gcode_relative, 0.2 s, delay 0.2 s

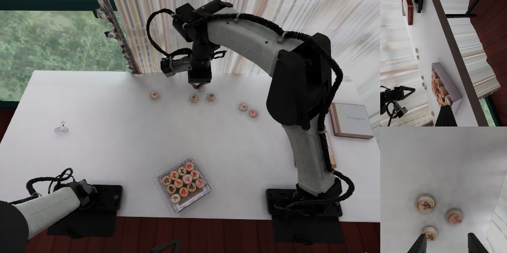R 372 -2 73, 6 10 -99, 99 8 7, 43. L -104 41 65, 67 -59 -46, -34 31 -89, 0. Camera -38 2 614, 41 2 -91, 2 -100 -1

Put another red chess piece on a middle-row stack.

T1 G91 G1 X1.6 Y-1.2 Z-14.2 A-0.4 B0.3 C-0.3 S44.1
